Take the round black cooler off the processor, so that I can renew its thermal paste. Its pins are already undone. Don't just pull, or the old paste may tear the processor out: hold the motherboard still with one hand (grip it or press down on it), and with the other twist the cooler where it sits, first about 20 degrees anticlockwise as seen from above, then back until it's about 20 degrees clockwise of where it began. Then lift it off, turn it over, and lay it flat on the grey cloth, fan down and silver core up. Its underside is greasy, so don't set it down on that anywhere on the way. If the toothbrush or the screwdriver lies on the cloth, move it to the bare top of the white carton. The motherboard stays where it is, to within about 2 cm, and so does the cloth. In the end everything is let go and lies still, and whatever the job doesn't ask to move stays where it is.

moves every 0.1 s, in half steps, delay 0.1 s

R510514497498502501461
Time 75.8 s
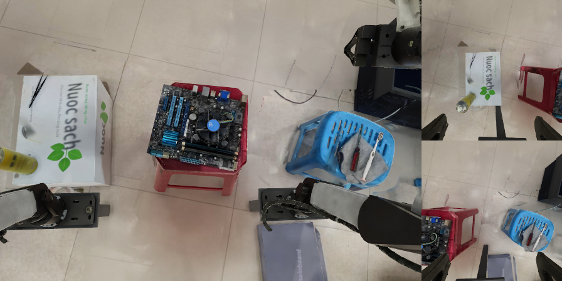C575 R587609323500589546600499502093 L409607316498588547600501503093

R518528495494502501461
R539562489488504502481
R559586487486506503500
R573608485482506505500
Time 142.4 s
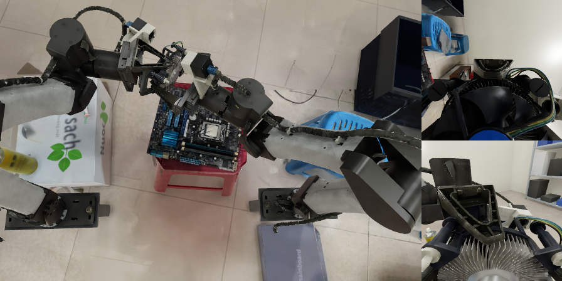C575 R488632319413502549549501587092 L493633317600501491501400501088

R500502500497500499479
R500504500497500499479
R500504500499500498485
R500504500499500498485
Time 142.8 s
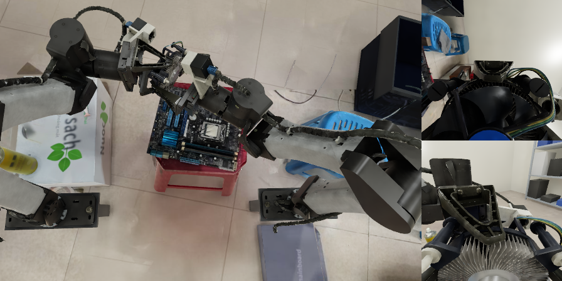C575 R488632319413502549549501587088 L493633317600501491501400501088

R500502500499500498485
L500500500500500500514
L500500500500500500507
L500500500500500500506
hold
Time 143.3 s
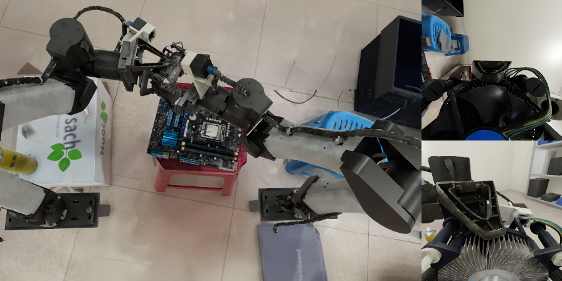C575 R488633319413502549549501587088 L493632317600501491501400501093

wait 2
R507498496 L489500501
R512498494 L480500501
R541504492494506501490 L455502505500496500500
R566510493488510502490 L432502508500490500500
R601522504476520501490 L420502515498476501500
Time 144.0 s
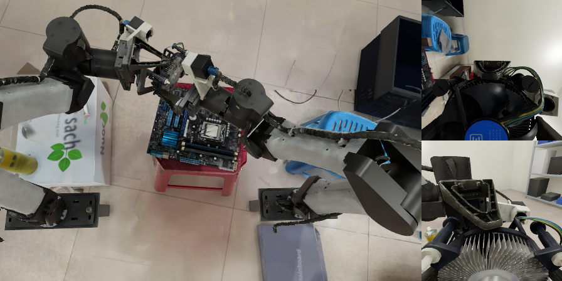C575 R490633318413503549549502587088 L490632318600500492501400501093

R625534523465530502490 L419502513497468499500
R637536535457538504490 L431506511496462500500
R638530536454540508490 L442514514493458499500
R638532536451542510490 L453516518491460500500
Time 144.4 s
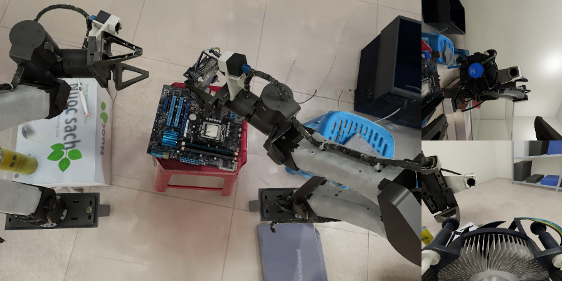C575 R510638322423515563564515575088 L478630321600499508500400498093

R637542535448542509490 L460516518491464500500
R635552529446538508490 L470518516491472500500
R631556527446536508490 L477520512489478501500
R627550527446534508490 L483522507489484501500
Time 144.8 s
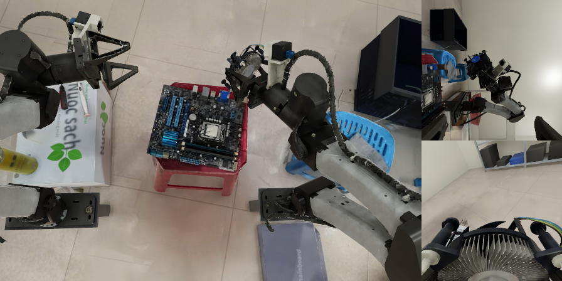C575 R534645330443531576582532548088 L473630324597499523499400497093

R621532530451534510490 L488522502489490501500
R618522531455534512490 L490524498489492501500
R618528531454532511490 L492526497489494501500
R619540513454532511490 L492526497489494501500
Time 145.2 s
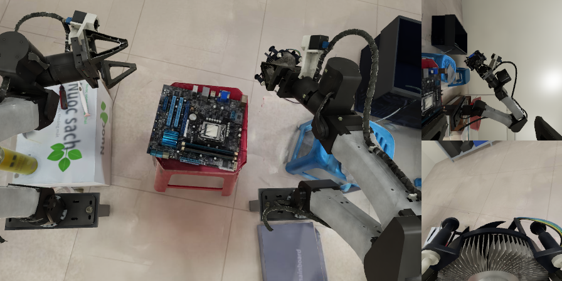C575 R558652337462552576589542516088 L472629324596499527499400497093

R620542496455530510490 L492524497489496501500
R620544467459528508490 L494518497491496500500
R618544450461526507490 L497512499494498501500
R618546437463524506490 L499508498
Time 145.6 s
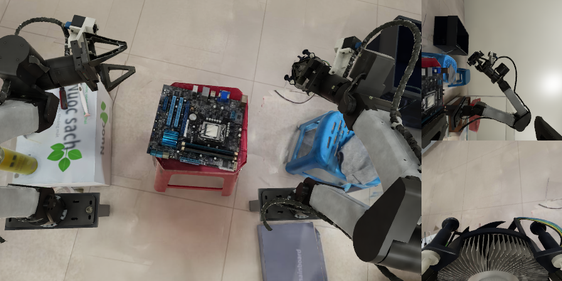C575 R584660335479572567587545479088 L471632324596500529500400500093

R618548432463522508490
R617550430463522508490
R617548430465522507490
R615548431464522505490
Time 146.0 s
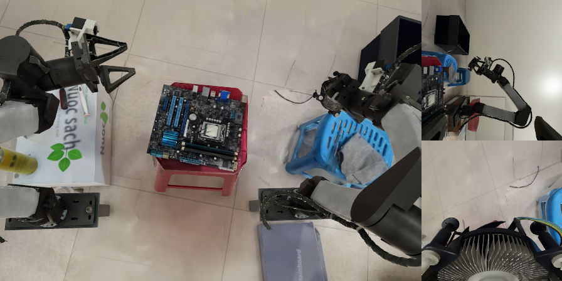C575 R603668326488583554580540456088 L471632324596500529500400502093

R622548430463522503490
R623552429462524504490
R624556427461526502490
R615570427461526502490
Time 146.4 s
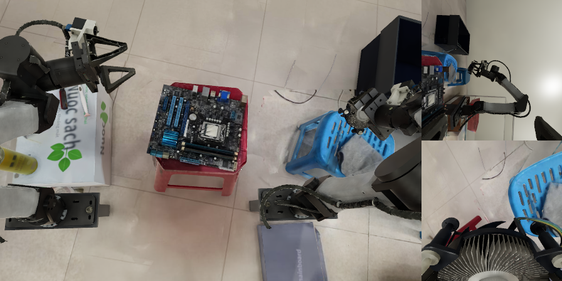C575 R625676316494592539571531436088 L471632324596501529500400502093

R608580426459526503490
R598596424460528505490
R594606424460528505490
R583614430463528503490
